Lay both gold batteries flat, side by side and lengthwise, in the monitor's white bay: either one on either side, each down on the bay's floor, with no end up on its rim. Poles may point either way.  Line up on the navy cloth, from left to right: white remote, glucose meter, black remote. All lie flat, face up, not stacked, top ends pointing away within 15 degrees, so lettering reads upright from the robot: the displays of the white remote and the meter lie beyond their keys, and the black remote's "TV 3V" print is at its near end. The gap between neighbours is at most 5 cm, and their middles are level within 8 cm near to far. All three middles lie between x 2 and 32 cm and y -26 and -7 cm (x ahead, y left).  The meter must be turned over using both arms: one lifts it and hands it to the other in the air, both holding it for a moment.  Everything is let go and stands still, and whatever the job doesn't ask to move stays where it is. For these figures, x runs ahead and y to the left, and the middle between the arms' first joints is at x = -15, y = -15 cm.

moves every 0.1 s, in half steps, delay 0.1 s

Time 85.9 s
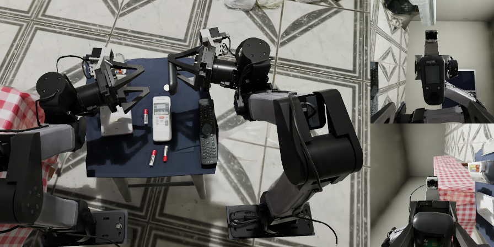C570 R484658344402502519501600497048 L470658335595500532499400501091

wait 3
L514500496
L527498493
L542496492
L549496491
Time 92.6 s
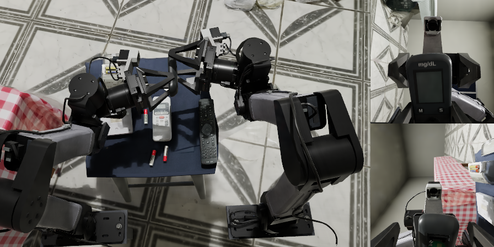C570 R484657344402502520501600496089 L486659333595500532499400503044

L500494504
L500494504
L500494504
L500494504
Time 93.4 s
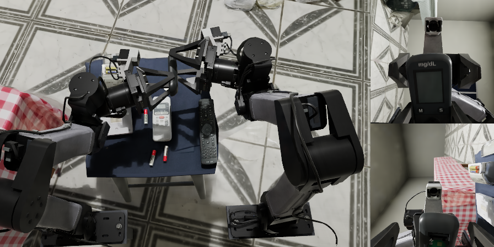C570 R487657345402502522502600498089 L486659334595501532500400503044

R586502492500498484500 L492508493502500517490
R578504485497494482500 L499508490504502521490
R573504473494492478500 L503510488506502526490
R570506462490492473500 L505520487504500533490
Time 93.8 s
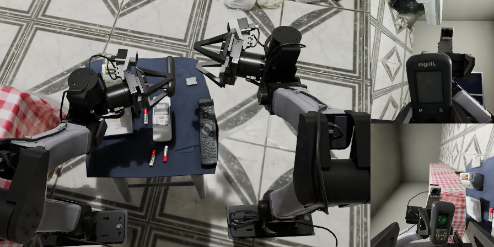C570 R501653348404510527511599505089 L485660334594509533509400502044

R562510453487492474500 L504526486502498533490
R568504438486492469500 L507532483500498539490
R576494428486494464500 L504540486500496544490
R563492430487496470500 L502534489501496538490
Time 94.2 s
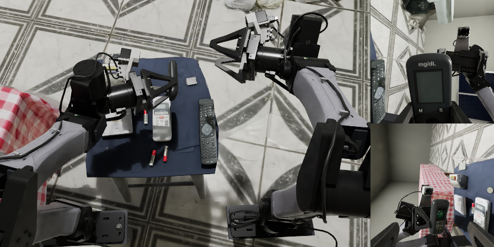C570 R511651347407522528525597507089 L486663332592524532525403501044

R568490426486496464500 L498536487500494539490
R568490422485496462500 L499536486501494542490
R544496428484494472500 L500524488502496536490
R516506440480494486500 L498524487505496540490
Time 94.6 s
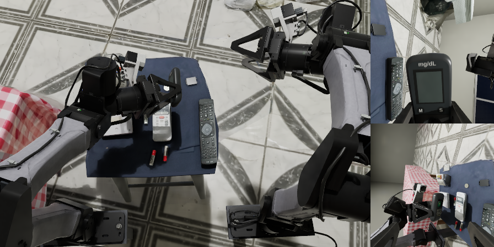C570 R524647342414540533545589510089 L487669330585542532543410502044

R496510451480494498500 L495528488505494544490
R491504467484496504500 L499532486506496550490
R493500475485496505500 L496532486507494552490
R494500478486498508500 L493534489506494554490
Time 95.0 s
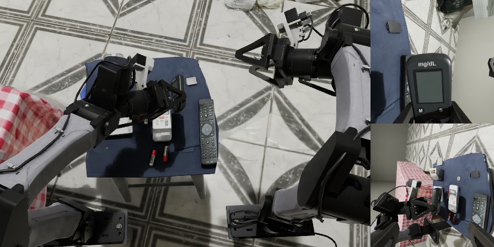C570 R525649339415544530549587509089 L489673328574559532562421501044

R493498480486498508500 L490538490505492556490
R495498485489500507500 L489542491504492558490
R494496490492500507500 L489550491503490559490
R496496495494500506500 L484556491502490561490
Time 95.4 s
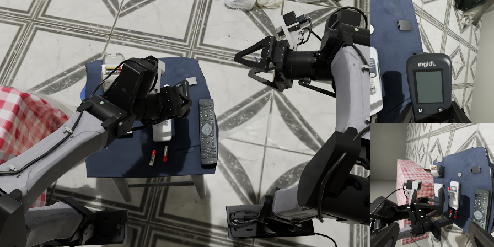C570 R524649336415544527548588506089 L491677326558574534579439499044

R498496499495500504500 L482552492502488561490
R499496502 L479548492503488559490
R501498503 L478544494503488559490
R500500504 L476546493503488559490
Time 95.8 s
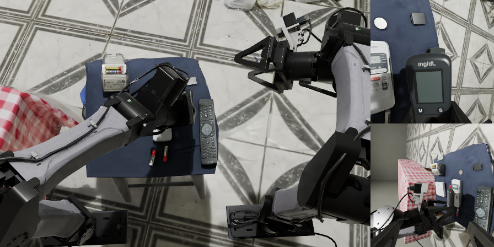C570 R524648336414544526547588504089 L492683324536587534593462498044

L476546493503486559490
R501504503 L475550490505484560490
R501504503 L474550489505484560490
L470556492505484551490
